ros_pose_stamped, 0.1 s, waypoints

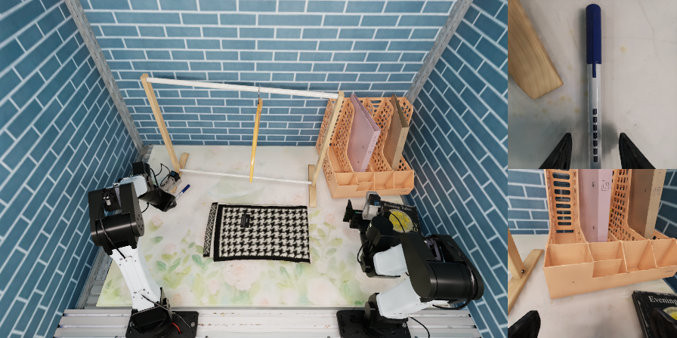R 353 -345 125, 97 -19 -18, -17 -98 9, 92. L 425 377 16, 34 -23 -91, -55 -84 1, 42. Camera -132 53 881, 65 -1 -76, 0 -100 1
right_pose: {position: {x: 0.3533, y: -0.3447, z: 0.1246}, orientation: {x: 0.768, y: -0.037, z: 0.633, w: 0.090}}
right_gripper: {position: 0.0918}
left_pose: {position: {x: 0.4246, y: 0.3775, z: 0.0155}, orientation: {x: 0.937, y: -0.278, z: 0.200, w: 0.065}}
left_gripper: {position: 0.0420}

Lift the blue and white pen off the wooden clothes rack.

left_pose: {position: {x: 0.4246, y: 0.3775, z: 0.0155}, orientation: {x: 0.938, y: -0.277, z: 0.198, w: 0.064}}
left_gripper: {position: 0.0000}
